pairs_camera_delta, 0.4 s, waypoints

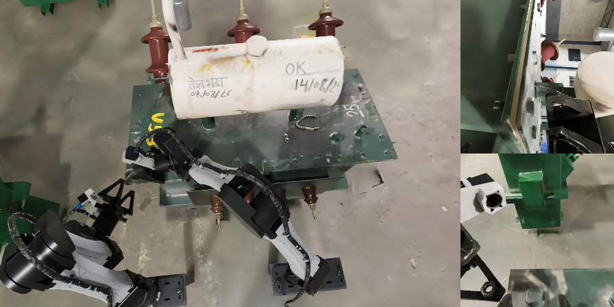R -294 58 817, -91 27 33, -9 -87 48, 33. L -321 108 807, 34 -82 46, 0 -49 -87, 92. Camera 803, -1 -38 -92

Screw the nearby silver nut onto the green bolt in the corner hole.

R: position x=-8 y=+4 z=+8 rotation rx=+2.6 ry=+4.2 rz=+2.8 grip=+1 | L: grip=+1
